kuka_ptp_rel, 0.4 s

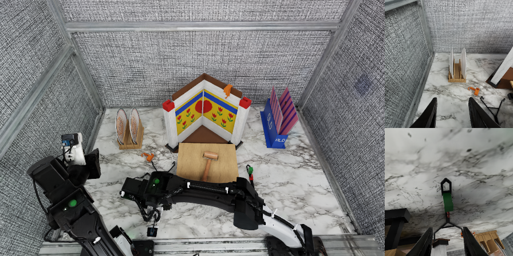R joints 77 142 135 -73 15 -100, 157 196 89, 29 12 -95, 6 99 14, 40. L joints 44 37 51 -39 37 16, 227 388 316, 94 7 -34, 8 -100 -1, 41. Camera -151 66 873, 65 -1 -76, -2 -100 0

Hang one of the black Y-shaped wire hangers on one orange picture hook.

R: PTP_REL {A1 -0.01, A2 0.87, A3 -1.01, A4 1.06, A5 0.22, A6 -0.71}
R: GRIP(40.8)
L: GRIP(40.0)
